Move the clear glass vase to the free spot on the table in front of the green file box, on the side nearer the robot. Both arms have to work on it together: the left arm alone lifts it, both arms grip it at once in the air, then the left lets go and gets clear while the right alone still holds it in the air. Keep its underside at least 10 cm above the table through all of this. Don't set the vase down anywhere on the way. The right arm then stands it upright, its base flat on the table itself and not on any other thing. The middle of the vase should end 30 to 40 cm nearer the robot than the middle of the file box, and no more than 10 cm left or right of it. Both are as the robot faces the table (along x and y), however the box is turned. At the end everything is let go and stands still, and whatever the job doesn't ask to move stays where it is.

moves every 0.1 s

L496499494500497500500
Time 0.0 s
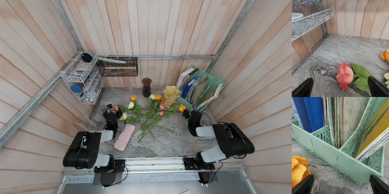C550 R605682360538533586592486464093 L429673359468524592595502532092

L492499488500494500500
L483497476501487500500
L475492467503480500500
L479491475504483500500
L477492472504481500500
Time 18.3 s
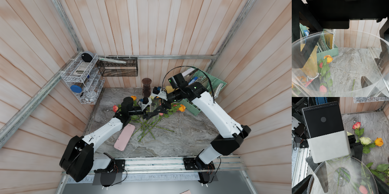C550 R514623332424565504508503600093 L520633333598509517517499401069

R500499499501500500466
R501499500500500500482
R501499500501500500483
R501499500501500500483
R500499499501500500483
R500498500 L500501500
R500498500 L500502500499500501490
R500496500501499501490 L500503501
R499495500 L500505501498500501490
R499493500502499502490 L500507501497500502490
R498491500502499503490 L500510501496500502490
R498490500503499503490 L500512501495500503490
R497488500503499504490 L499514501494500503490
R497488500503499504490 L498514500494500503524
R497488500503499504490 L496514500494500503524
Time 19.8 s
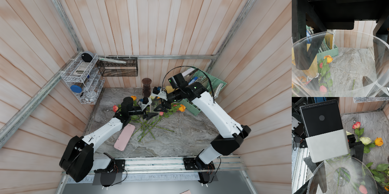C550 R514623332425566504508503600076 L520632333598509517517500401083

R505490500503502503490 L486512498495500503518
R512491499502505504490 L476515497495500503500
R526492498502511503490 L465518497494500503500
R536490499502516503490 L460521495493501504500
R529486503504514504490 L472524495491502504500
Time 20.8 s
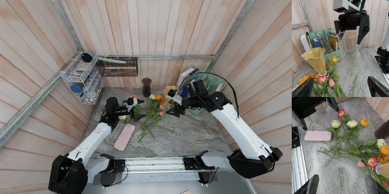C550 R535624329432569525537503593076 L501625330598504519518510402091

R529492504503516504490 L492528499487502504500
R532491504504517503490 L494528501487501504500
R534490505504518503490 L497527501487501503500
R528493505503516503490 L498526502487500503500
R532493504503517503490 L498527503487500503500
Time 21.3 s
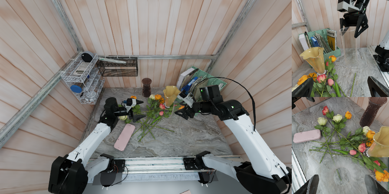C550 R550624328440569541558503581076 L500625329598504517517510402091

R534494503503518503490 L498526503487500503500
R530495504503516503490 L498524503488500503500
R533496503503517502490 L499519503490500502500
R535497503503518502490 L500514502493500502500
R530497504503516502490 L500507501496500501500
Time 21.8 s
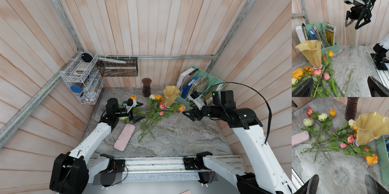C550 R565625327452568555577502564076 L499632329598508517517500401091

R533498503503517501490
R535498502503517502490
R530498503503515502490
R533499503503516501490
R534500503503516501490
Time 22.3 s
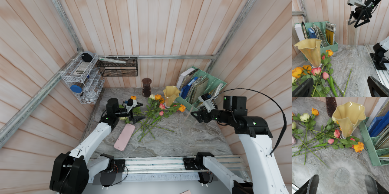C550 R579627325466568565589502545076 L499632329598509516517498401091

R530500503503514502490
R533501503504515501490
R533502502504514501490 L500498500
R528501503504512501490 L500498500
R531502504505513500490
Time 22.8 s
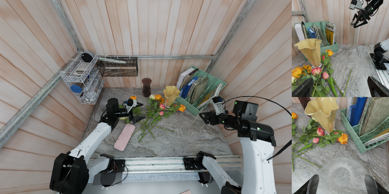C550 R595631323483569570598503520076 L499632329598509516517498401091

R532505504505512500490 L500498500
R529504505506511499490
R533506507507512498490
R533507509508511497490
R534508509508511497490
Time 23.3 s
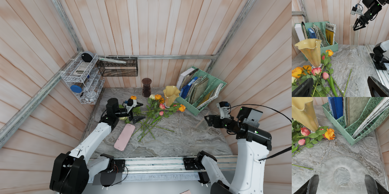C550 R607639320497571571600505499076 L499632329598509516517498401091

R534512510507511496490
R530516511508509496490
R529519510508509495490
R524509510508506495490
R520506512508505495490
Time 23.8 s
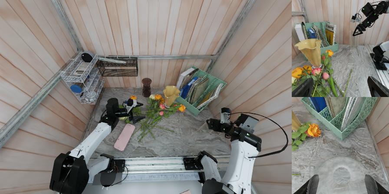C550 R615651318506572570599505485076 L499632329598509517517499401092

R517504513509503494490
R515508512508503495490
R515507510507504496490
R514499511507503496490
R513495511508502495490
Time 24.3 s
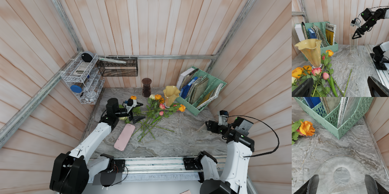C550 R617659319509571570598505482076 L499632329598509517517499401092

R511494511508502495490
R510496510507502495490
R509496509506501496490
R508499508505501497490
R507502508504501498490
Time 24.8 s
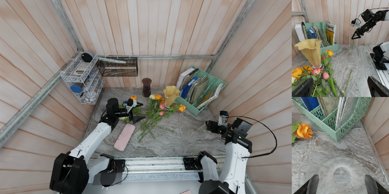C550 R619659320512568573598503482076 L499632329598509517517499401092

R506504507503501498490
R506504505
R505504504
R505504503
R504504503
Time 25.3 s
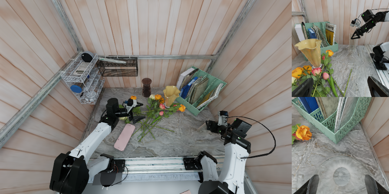C550 R619659321513566574598502481076 L499632329598509517517499401092

R504504503
R504504503
R503503502
R502502501
R501501501
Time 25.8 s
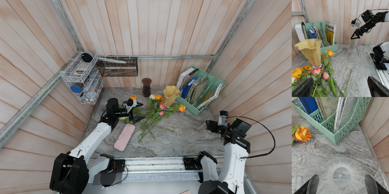C550 R620660321514565575598501481076 L499632329598509517517499401092

hold
hold
hold
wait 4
R501501499500500500517
R501501499500500500517
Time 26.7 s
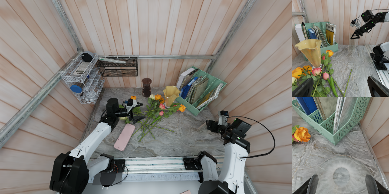C550 R621659322515564575598501480085 L499632329598509517517499401092

R500501499500500500514
R498503498
R497503498
R497503498
R497495496
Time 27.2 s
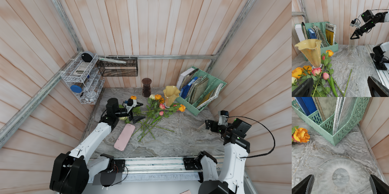C550 R621659322515564575598500480092 L499632329598509517517499401092

R496488493
R496472487
R495457484
R493453485
R489461485500496502500
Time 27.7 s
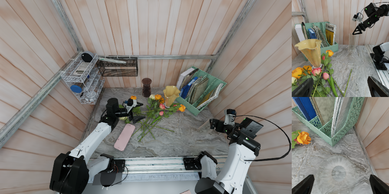C550 R622647317518563575597499477092 L499632329598509517517499401092

R488479489499496503500
R488491493498496504500
R489500497498496504500
R492498499499497503500
R493495500501498502500
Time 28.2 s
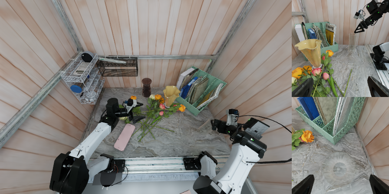C550 R620645315516565574598500479092 L499632329598509517517499401092

R494494501501498502500
R496495501
R498496501
R499499501
hold
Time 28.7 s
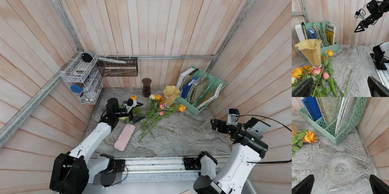C550 R619644315514565575598501480092 L499632329598509517517499401092

hold
hold
hold
hold
hold
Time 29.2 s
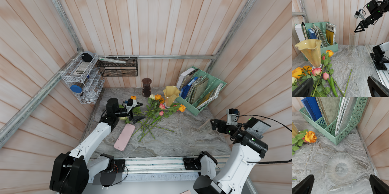C550 R619644315514565575598502480092 L499632329598509517517499401092

hold
hold
hold
hold
hold
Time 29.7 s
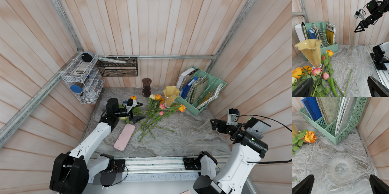C550 R619644315514565575598502480092 L499632329598509517517499401092

hold
hold
hold
hold
hold
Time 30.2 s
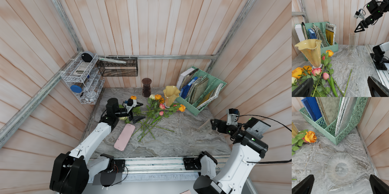C550 R619644315514565575598502480092 L499632329598509517517499401092

done
